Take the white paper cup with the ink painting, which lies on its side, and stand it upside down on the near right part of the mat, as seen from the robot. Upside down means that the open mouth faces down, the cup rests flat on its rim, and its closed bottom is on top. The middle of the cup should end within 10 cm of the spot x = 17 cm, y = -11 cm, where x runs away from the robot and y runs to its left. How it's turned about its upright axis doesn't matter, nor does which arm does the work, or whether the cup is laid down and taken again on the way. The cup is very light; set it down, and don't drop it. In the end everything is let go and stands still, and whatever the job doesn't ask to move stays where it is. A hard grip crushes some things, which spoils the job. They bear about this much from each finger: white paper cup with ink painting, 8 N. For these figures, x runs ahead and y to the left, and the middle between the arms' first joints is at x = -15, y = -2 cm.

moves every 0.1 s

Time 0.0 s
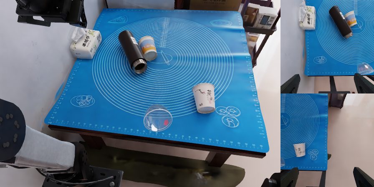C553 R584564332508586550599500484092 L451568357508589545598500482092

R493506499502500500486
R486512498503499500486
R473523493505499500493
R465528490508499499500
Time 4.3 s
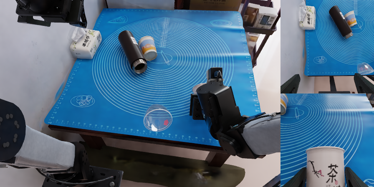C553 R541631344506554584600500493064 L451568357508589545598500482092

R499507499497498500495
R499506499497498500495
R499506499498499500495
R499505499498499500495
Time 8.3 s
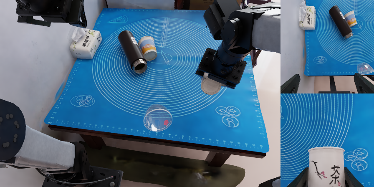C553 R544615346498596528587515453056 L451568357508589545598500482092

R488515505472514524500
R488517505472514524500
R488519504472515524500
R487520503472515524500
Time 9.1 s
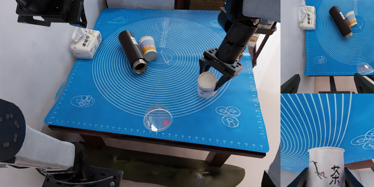C553 R543624348466592479564507423056 L451568357508589545598500482092

R490514500483510516500
R491511500485509514500
R492511500487508512500
R493512500491506510500
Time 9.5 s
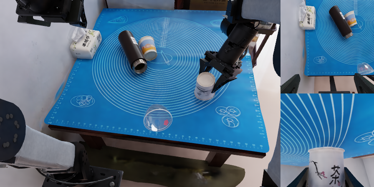C553 R541626349454583469557501418056 L451568357508589545598500482092

R494513499493504508500
R495512499495503506500
R496512499495503505500
R496511499496502505500
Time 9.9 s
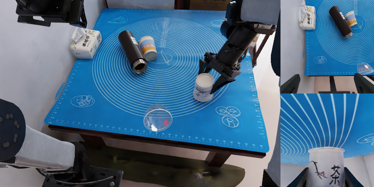C553 R541628349451581468555501417056 L451568357508589545598500482092

R496510499496502505500
R497509499497502504500
R497509499497502504500
R497509499497502504500
R497509499497502504500
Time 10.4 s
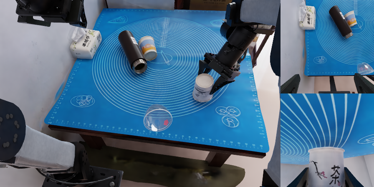C553 R541628349450580468555500416056 L451568357508589545598500482092

R498508498497502504500
R498505498498501503500
R499503497
R499502496
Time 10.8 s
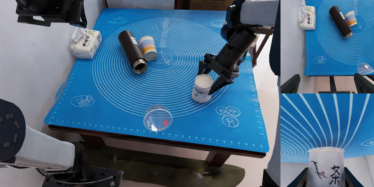C553 R540629349447579468553501415056 L451568357508589545598500482092

R500502496
R500502497
hold
hold
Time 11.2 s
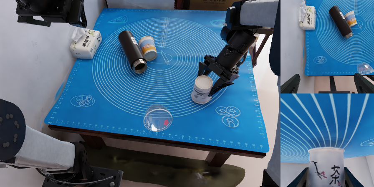C553 R540630348447578467553500415056 L451568357508589545598500482092

hold
hold
hold
R500500500500500499522
R500500500500500499522
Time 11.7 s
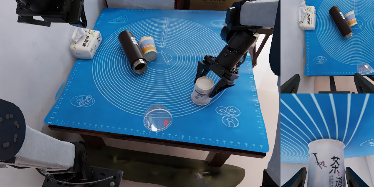C553 R540630348447578467554500416066 L451568357508589545598500482092

R500500500500500499511
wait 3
R505492503500501499500
R510484505500502499500
R520469510500509499500
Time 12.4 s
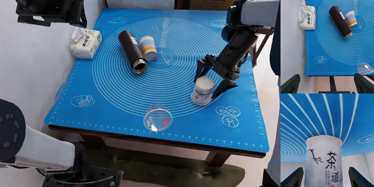C553 R541628348447577466552498415077 L451568357508589545598500482092

R528458517502516499500
R529457516503518499500
R524456514505517499500
R515460511506513500500
